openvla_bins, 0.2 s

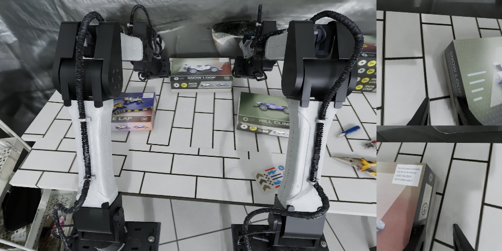R 186 -197 811, -27 3 96, 96 1 27, 34. L -89 -198 816, 32 2 95, 95 -1 -32, 34. Camera 549, -2 -63 -77

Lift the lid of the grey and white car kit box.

133 134 132 126 132 129 93 125 130 131 129 125 127 92
